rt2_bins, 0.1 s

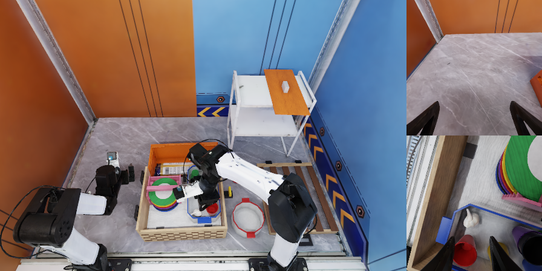R 196 -34 133, -21 30 -93, 93 35 -10, 47. L 383 320 82, 90 16 -41, 13 -99 -9, 97. Camera -140 -52 891, 65 0 -76, -1 -100 -1

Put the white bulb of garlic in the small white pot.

0 127 129 122 124 132 129 131 128 128 128 128 128 128 1
